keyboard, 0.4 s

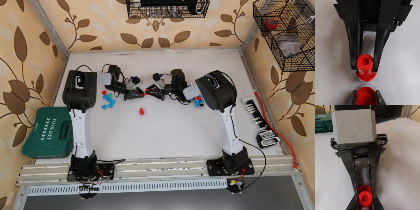R -62 788 574, -97 24 9, 11 6 99, 17. L -99 818 574, 87 49 -1, 0 -1 -100, 24. Camera 831, -1 85 52, 100 1 0

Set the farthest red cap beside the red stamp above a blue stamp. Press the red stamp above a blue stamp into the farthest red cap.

R> x14 L> x5
